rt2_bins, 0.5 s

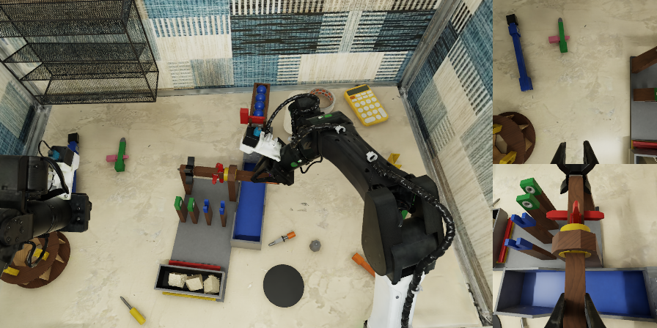R 386 -82 114, -5 73 -68, 96 -16 -24, 18. L 291 275 199, 48 -5 -87, -10 -99 0, 17. Camera 19 -46 827, 49 -2 -87, -5 -100 -1

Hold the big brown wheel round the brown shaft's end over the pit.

0 123 115 142 129 129 131 109 114 152 112 126 128 201 180
